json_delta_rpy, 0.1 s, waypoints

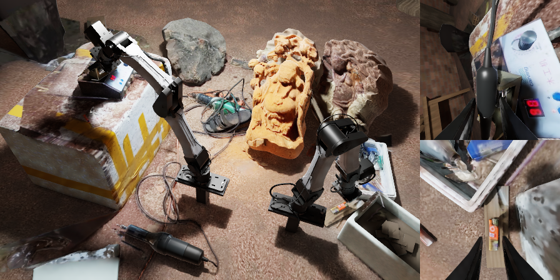R 171 -379 78, 23 -22 -95, -66 -75 1, 33. L 142 661 517, 42 63 -66, -13 -67 -73, 41. Camera -767 -130 1309, 63 24 -74, 35 -94 0

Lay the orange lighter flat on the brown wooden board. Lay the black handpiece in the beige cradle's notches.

{"right": {"position": {"x": -4.0, "y": 22.0, "z": 30.0}, "rotation": {"roll": 2.7, "pitch": 2.4, "yaw": -0.9}, "grip": 0.36}, "left": {"position": {"x": -0.5, "y": -4.4, "z": 4.0}, "rotation": {"roll": 0.6, "pitch": 0.3, "yaw": -0.7}, "grip": 0.45}}
